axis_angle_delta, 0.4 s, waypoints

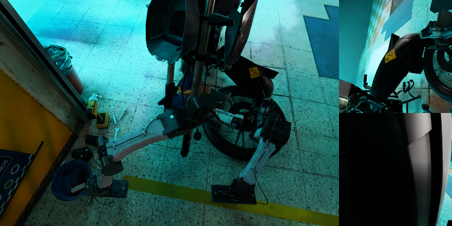R 516 -536 344, 98 -18 8, -19 -94 27, 92. L 269 -204 676, 56 -76 -33, -50 1 -87, 92. Camera -105 -13 1268, 49 3 -87, 5 -100 -1

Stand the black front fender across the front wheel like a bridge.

right position: 0.3 0.0 -1.5; rotation: 0.89 0.41 0.20 1.4; gripper: 9.2
left rotation: -0.91 -0.36 -0.23 0.1; gripper: 9.2
